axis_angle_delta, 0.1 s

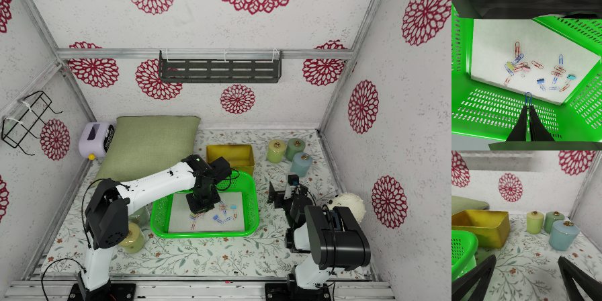R 352 -299 116, 98 8 -17, 8 -100 0, 93. L 249 -9 103, 1 -2 -100, 38 -92 2, 6. Camera -143 -77 861, 67 0 -75, 0 -100 1

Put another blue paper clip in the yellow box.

left position: -0.4 0.8 1.5; rotation: 0.72 0.69 0.03 1.2; gripper: 0.0
